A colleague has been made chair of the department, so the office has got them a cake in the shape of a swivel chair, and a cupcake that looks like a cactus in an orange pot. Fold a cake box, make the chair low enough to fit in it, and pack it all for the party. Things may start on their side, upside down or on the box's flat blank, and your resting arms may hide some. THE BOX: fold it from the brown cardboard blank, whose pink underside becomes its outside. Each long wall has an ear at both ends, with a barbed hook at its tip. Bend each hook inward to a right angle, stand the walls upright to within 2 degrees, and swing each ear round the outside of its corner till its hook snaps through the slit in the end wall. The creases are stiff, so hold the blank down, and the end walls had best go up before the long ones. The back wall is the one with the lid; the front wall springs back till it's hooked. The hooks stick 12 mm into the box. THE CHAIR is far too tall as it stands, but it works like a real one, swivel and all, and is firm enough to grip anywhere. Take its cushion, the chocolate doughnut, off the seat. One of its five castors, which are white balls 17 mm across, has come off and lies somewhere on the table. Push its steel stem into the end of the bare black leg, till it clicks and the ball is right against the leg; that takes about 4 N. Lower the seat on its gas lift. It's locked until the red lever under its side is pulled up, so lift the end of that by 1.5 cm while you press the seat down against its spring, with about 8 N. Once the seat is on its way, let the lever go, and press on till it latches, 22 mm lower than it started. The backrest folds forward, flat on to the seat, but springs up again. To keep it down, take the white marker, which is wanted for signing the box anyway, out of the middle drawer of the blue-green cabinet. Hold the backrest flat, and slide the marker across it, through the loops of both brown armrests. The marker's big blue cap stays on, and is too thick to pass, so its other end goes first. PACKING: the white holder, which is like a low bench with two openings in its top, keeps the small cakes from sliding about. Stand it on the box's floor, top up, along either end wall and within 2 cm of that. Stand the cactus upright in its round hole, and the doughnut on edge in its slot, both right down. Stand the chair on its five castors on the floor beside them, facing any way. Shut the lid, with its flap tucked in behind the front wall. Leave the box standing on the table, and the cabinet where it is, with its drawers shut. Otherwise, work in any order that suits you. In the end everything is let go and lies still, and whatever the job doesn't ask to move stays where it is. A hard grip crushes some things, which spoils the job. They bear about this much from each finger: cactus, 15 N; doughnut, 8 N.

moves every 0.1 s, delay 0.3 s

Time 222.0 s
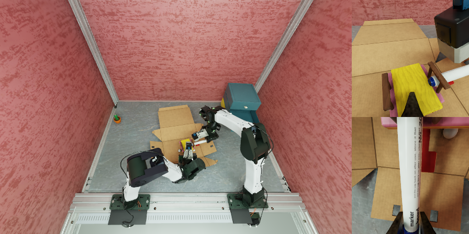C550 R554700366500599490473510596020 L520699355505530595600499495000

R498499501 L499506499498502502500
R498499501 L499507499498502502500
R498499501 L498507499497502502500
R498499501 L498507499497502502500
R498499501 L498507499497502502500
L499506498498502502500
L499506498498502502500
R500501498 L499506499498501502500
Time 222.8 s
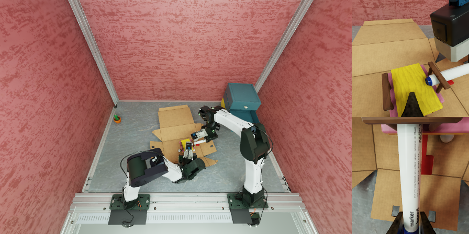C550 R553699366500600491472509596020 L520699355505530595600499495000

R500500498 L499507499498502502500
L499506499498502502500
L499506499498502502500
L498507499497501502500
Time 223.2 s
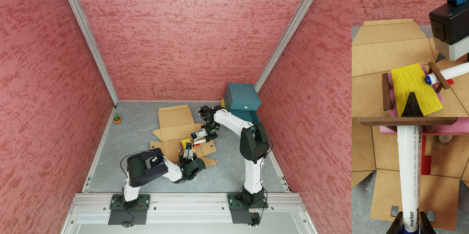C550 R552699367500600491472509596020 L520699355505530595600499495000

L498507499497501502500
R494500498 L499507499498502502500
R489500497 L499506499498502502500
R484499496 L499506499498502502500
R482500495 L498507499497502502500
R483500495 L498507499497501502500
R484500495 L498507499497502502500
R485500496 L499506499498502502500
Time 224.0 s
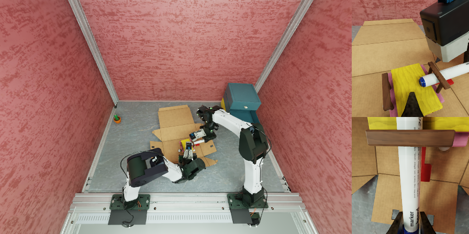C550 R549699366499600490471509595020 L520699355505530595600499495000

R485500496 L499506499498502502500
R486500496 L499506499498502502500
R487500496 L499507499497502502500
R488500496 L498507499497502502500
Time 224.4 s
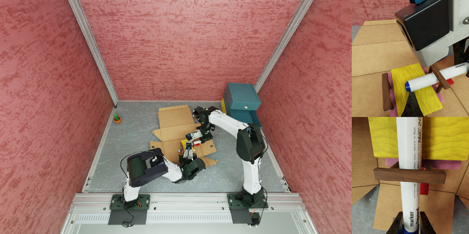C550 R544699365500600490471509595020 L520699355505530595600499495000

R488500497 L499507499497502502500
R489500497 L499506499498502502500
R489500497 L499506499498502502500
R491500497 L499506499498502502500
